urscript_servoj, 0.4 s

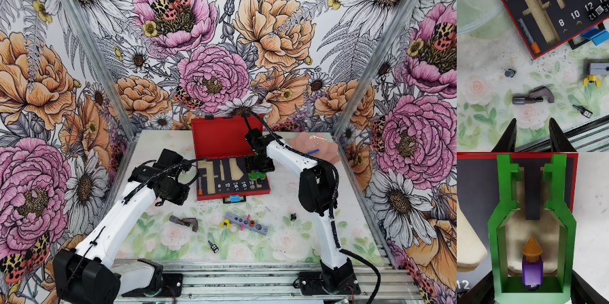R joints 28 132 115 -63 4 21, 439 -92 73, 19 2 -98, 9 -100 0, 76. L joints -18 72 66 -65 2 5, 251 216 186, 31 -14 -94, -41 -91 0, 34. Camera -137 54 881, 65 -1 -76, -1 -100 1
servoj([0.4805, 2.2957, 1.9988, -1.0973, 0.0719, 0.3686]) # right
rq_move(44) # right
servoj([-0.3073, 1.2528, 1.1563, -1.1369, 0.0393, 0.0887]) # left
rq_move(161) # left

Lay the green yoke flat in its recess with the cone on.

servoj([0.4794, 2.2945, 1.9870, -1.0887, 0.0733, 0.3605]) # right
rq_move(159) # right
rq_move(162) # left
